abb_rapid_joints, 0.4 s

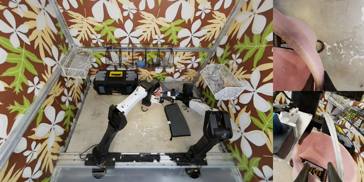R joints 1 98 61 5 -73 -62, 389 -127 221, 22 96 -16, 86 -11 50, 28. L joints -45 132 139 -85 -4 58, 358 -18 168, 18 -8 -98, -96 20 -20, 15. Camera -117 66 894, 63 0 -78, 0 -100 0
T_ROB_R: MoveAbsJ [1.3,98.1,61.5,4.7,-73.0,-61.6], vmax, fine, tool0;
T_ROB_R: g_MoveTo 28.0;
T_ROB_L: MoveAbsJ [-44.7,132.2,138.8,-85.0,-3.6,58.0], vmax, fine, tool0;
T_ROB_L: g_MoveTo 15.2;

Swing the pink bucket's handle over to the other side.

T_ROB_R: MoveAbsJ [-0.3,99.5,64.9,6.0,-76.9,-57.7], vmax, fine, tool0;
T_ROB_R: g_MoveTo 28.2;
T_ROB_L: MoveAbsJ [-43.2,133.4,142.3,-94.2,-2.4,58.4], vmax, fine, tool0;
T_ROB_L: g_MoveTo 0.0;
